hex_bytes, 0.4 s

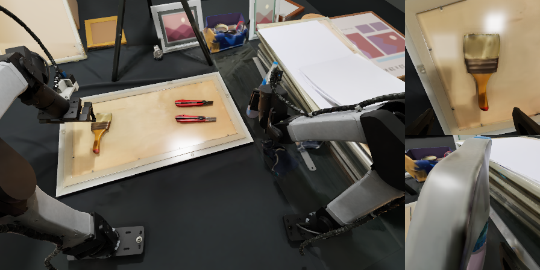R 257 515 471, 19 34 92, 98 -2 -20, 64. L -375 508 325, -1 98 20, 100 0 7, 93. Camera 635, 4 88 48, 100 -5 0

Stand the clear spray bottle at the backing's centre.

7F57FF8087F88128154C17FF800805800800800000
